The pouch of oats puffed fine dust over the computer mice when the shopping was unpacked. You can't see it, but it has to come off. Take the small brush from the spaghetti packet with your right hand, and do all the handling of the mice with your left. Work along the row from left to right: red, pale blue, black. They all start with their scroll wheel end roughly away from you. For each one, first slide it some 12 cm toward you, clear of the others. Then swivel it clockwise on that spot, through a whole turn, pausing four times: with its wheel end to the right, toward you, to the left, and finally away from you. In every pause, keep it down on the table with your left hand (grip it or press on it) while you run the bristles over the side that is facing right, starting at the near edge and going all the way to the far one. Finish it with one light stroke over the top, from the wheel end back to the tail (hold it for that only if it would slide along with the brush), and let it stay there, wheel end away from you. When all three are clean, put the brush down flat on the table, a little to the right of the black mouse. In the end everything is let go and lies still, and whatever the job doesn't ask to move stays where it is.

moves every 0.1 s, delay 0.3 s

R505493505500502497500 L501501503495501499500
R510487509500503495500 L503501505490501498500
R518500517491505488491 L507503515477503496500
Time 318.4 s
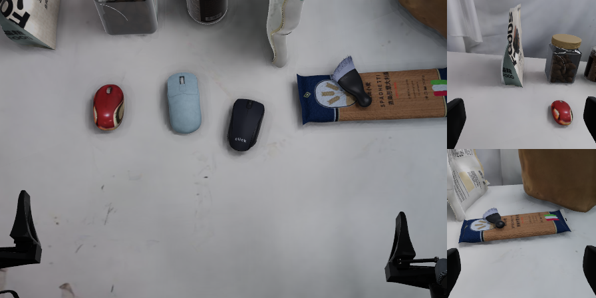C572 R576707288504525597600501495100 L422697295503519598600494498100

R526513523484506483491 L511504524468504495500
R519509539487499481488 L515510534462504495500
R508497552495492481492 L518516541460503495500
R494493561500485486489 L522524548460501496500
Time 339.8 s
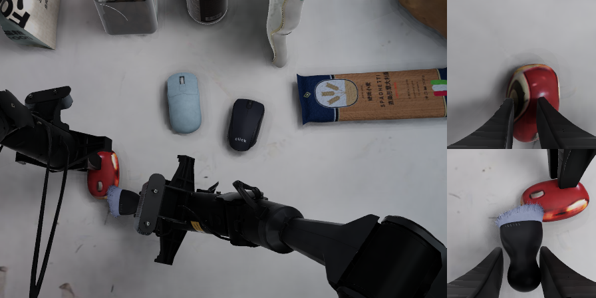C572 R470739303427564523519487597028 L446744321542591497591458501019

R505505521
R503505523
R501505523
R500505522
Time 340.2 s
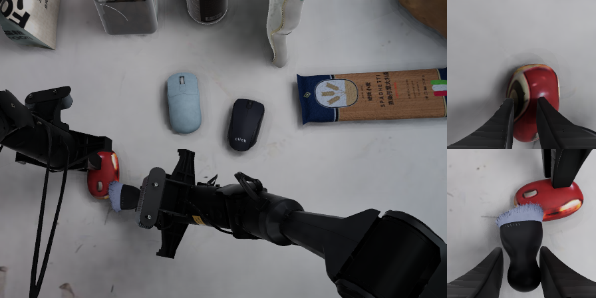C572 R470739306427565522518487597028 L446744321542591497591458501019

R499505522 L500502499
R497503520 L500502499
R496504520
R496504520
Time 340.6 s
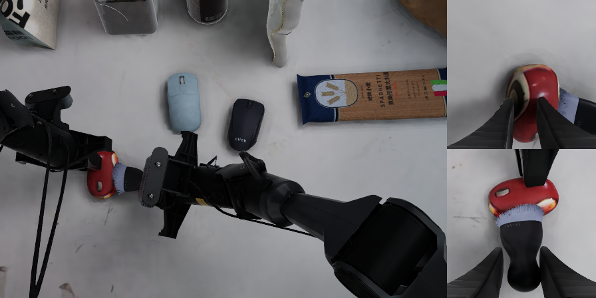C572 R471739314428565523519486597028 L446744321542591497591458501019

R494504518
R493504516
R493504515
R494504514497499500490
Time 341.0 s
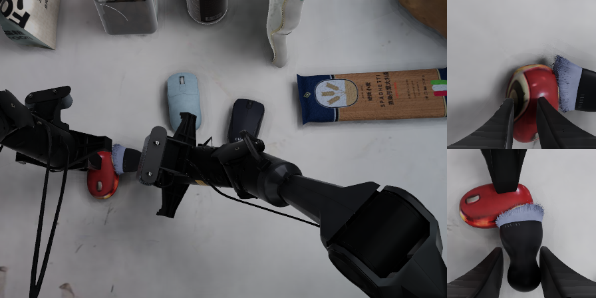C572 R470739322428565524520486597028 L446744321542591497591458501019

R494505510497499500490
R495506508
R502506510 L499497499
R510506514 L498492499
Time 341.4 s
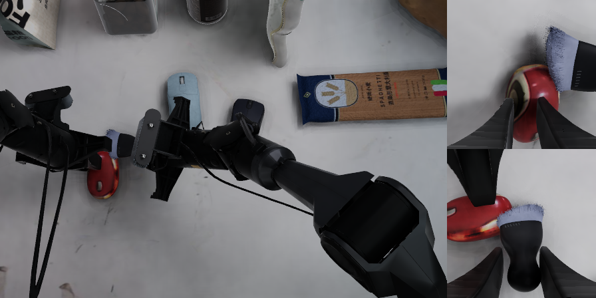C572 R468739328427564524520486597028 L446744321542591497591458501019

R518502504 L496480499
R524497494 L493469499
R527493472 L493470500
R527489457 L495476501
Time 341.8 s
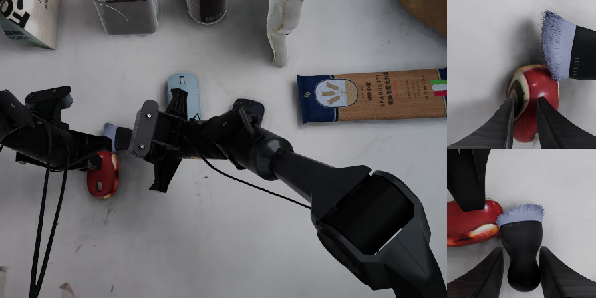C572 R468739331427564523519487597028 L446744321542591497591458502019

R524489448 L501486499504500506500
R519492444 L505491497507499511500
R513496444 L510495495512497519529
R510500445 L512499494516497524529
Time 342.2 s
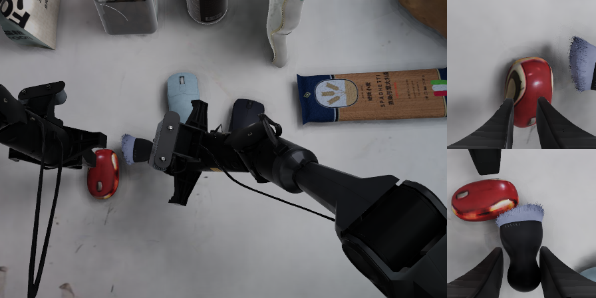C572 R476736322427565522519489597028 L445740320541591496591459502019

R503504458 L512499496517497524540
R498508470 L510497498517497522532
R498508485 L505494502513498514519
R501506493 L502492504509498508505
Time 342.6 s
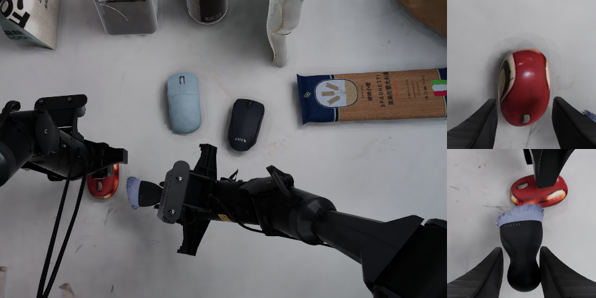C572 R478733303426564521519489598028 L449741317521598507598479500052

R504506497 L500490505505499503500
R505506498 L499490504504499501500
R506506498 L499490504503500500500
R506506498 L499490504
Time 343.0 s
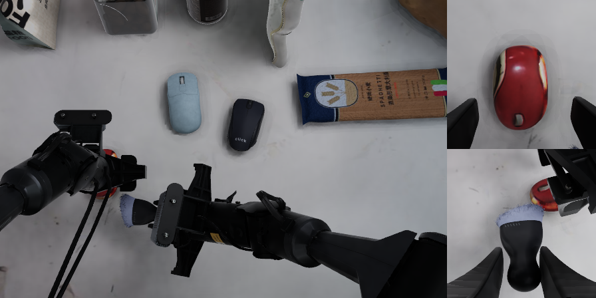C572 R476733298426564522519488597028 L451742316505598518600495499078

R504505499 L499490504
R502503500 L499492503
L498495502
L499497501
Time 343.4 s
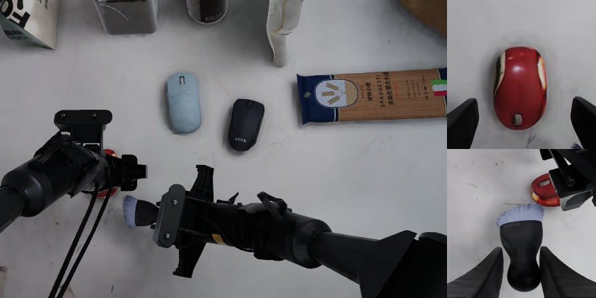C572 R478734298427565522519488597028 L451742316505598519600495500078

hold
hold
hold
hold
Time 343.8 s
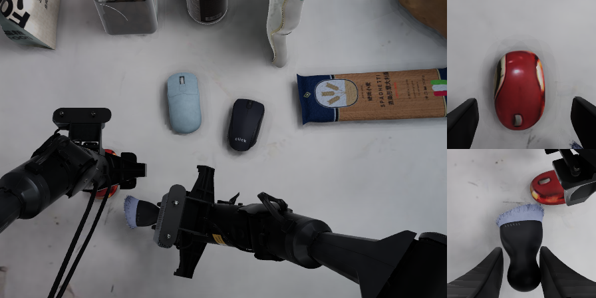C572 R478734298427565522519488597028 L451740316505598521600495499078

hold
hold
L498503501
L496505501500499500500
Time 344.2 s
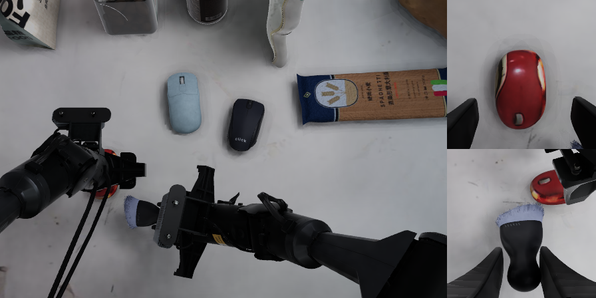C572 R478734298427565522519488597028 L451740316504598520600496499078

L497512500
L497519500
L498524499
L499526498
L500519498
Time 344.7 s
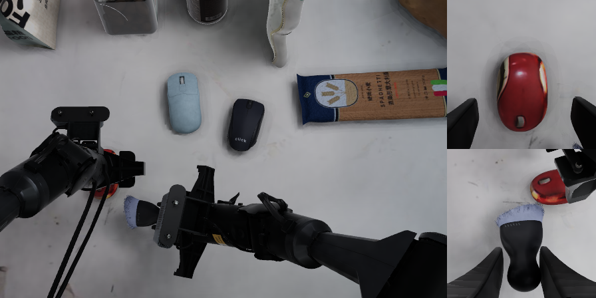C572 R478734298427565522519488597028 L450741317504598521600496500078

L500513497
L499509497499500501480
L499507496499500501480
L499507496499500501490
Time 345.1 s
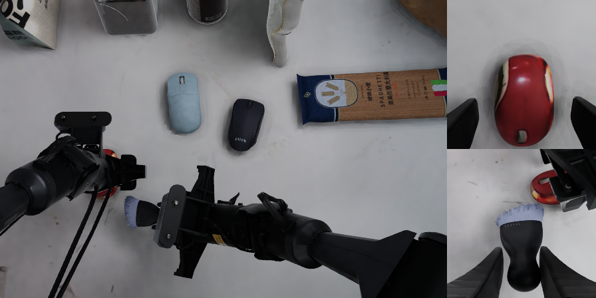C572 R478735298427565522519488597028 L450746317504598521600496500078

L499507496
L500506497
L501503498
L501501499500500500484
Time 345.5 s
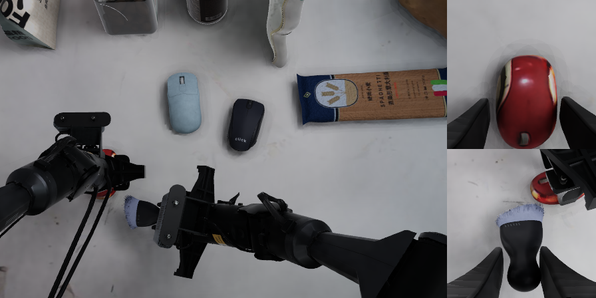C572 R478735298427565522519488597028 L449747317503598522600496501059

L501500500500500500484
L500500500500500500492
L499500499499500500492
L499500499499500500492
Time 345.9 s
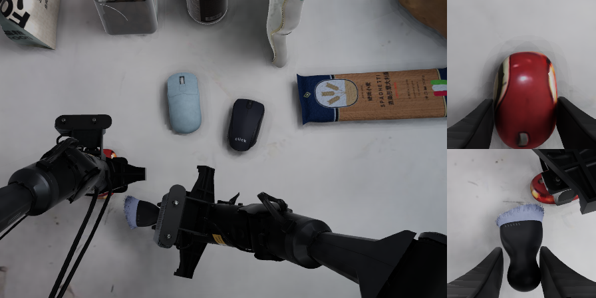C572 R478735298427565522519488597028 L450748317503598521600496501051

L499499499499508500490
L499498499500517500490
L499499499499532500490
L500499499500531500490
L500499498500538500490
L501499498500531499490
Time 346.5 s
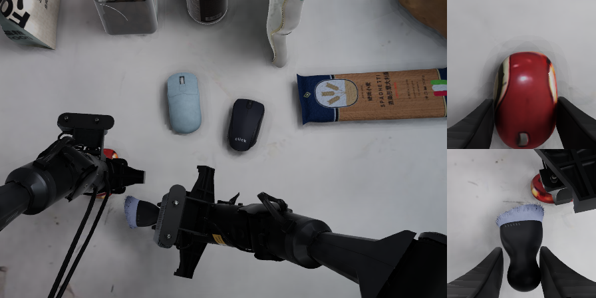C572 R478735298427565522519488597028 L449748317506598520599497489050

L501499498500540500490
L500499499500532500490
L501499500500546500490
L501499501499556499490
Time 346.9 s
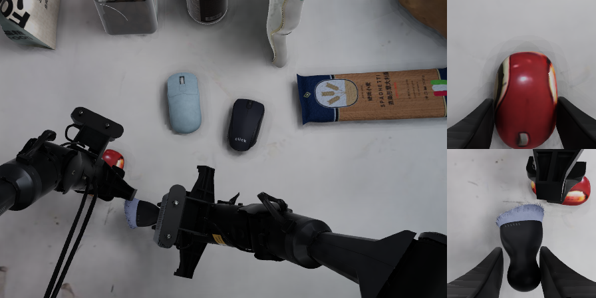C572 R478735298427565522519488597028 L450748317513598516587496452050

L502498503499568499490
L503498501499562499490
L503499499498551499490
L502501498498530499490
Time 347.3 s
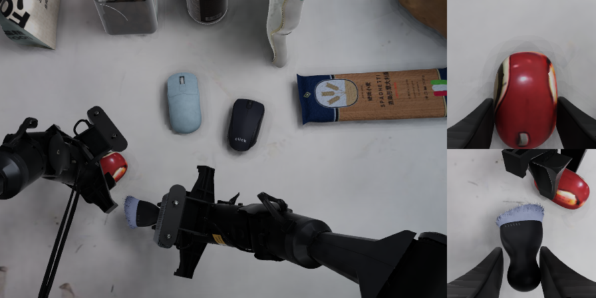C572 R478735298427565522519488597028 L450748317519598508553497415050

L502502499499515499490
L502503499499506499490
L502502499
L502502499
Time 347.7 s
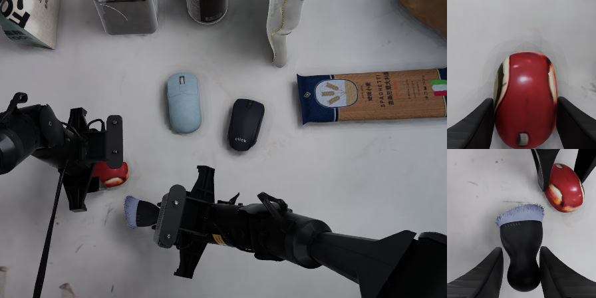C572 R478735298427565522519488597028 L450748317520598496504496400050

L502502499
L502502499
L502502499
L502502499
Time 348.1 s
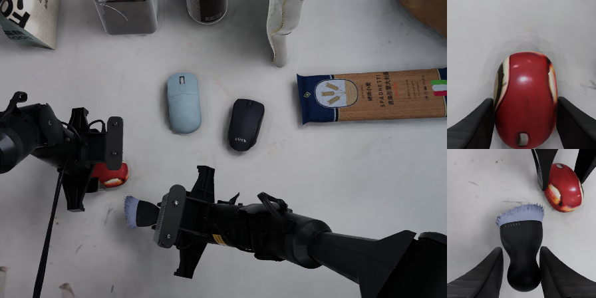C572 R478735298427565522519488597028 L450748317520598496502496400050

L502502499
L502502499
L502502499
L502502499
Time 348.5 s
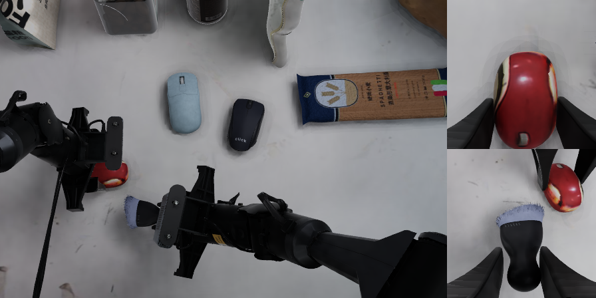C572 R478735298427565522519488597028 L450748317520598495501495400050

L502502499
L502502499
L502502499
L502502499
R498507508 L502502499
R495514516 L502502499
R491513524 L502502499
R488507529 L502502499
R489500524502500503490 L502502499
R491497518 L502502499
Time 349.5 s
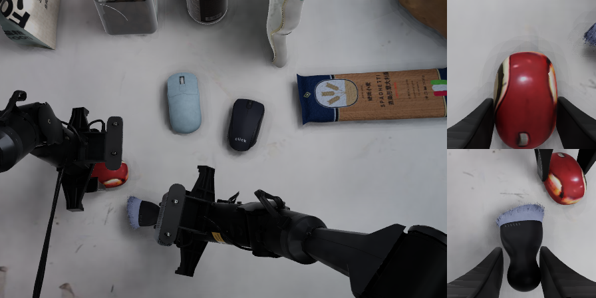C572 R478739299429567522519489597028 L450748317520598495501495400050

R495496514 L502502499
R498495515 L502502499
R499495519 L501502499
R498495522 L502502499
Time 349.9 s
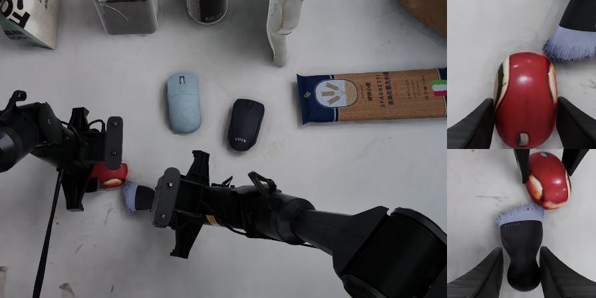C572 R476741306429566522519488597028 L450748317520598495501495400050

R497494524 L502502499
R496494525 L502502499
R494494525 L502502499
R492494524 L502502499
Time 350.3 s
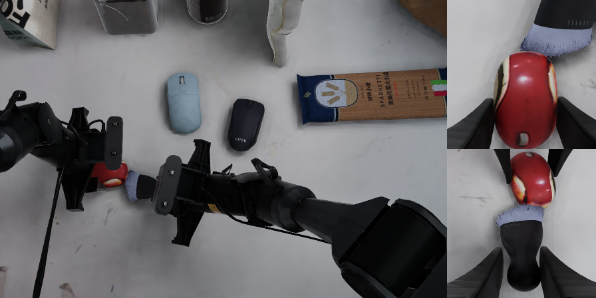C572 R476742311429566523519488597028 L450748317521598495501495400050

R490493522 L502502499
R490494520 L502502499
R489494516 L501502499
R489494514 L502502499
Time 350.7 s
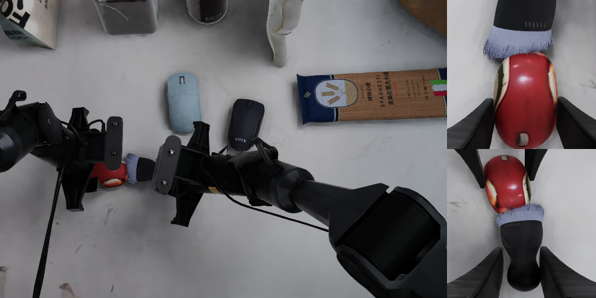C572 R476742319429566523520487597028 L450748317521598495501495400050

R496495515 L501500501
R504495517 L500499502
R511490507 L500499502
R516486498 L500499502
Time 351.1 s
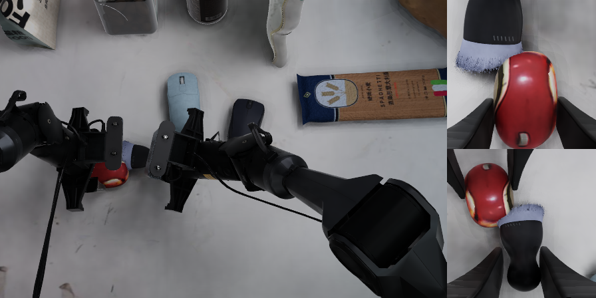C572 R473742324428566523520487597028 L450748317521598495501495400050

R518482480 L500498502500500500514
R517479466 L500498502501500500510
R512479458 L500487502501500500524
R507481454 L500476502501499500518
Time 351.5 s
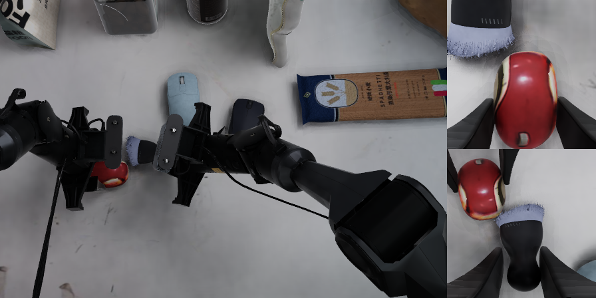C572 R477741324428566522520489597028 L450748317521598494501494400052

R502486454 L500467502501499500509
R499490456 L499463502
R493495467 L499473500501487501500
R489499477 L499483499501475502500
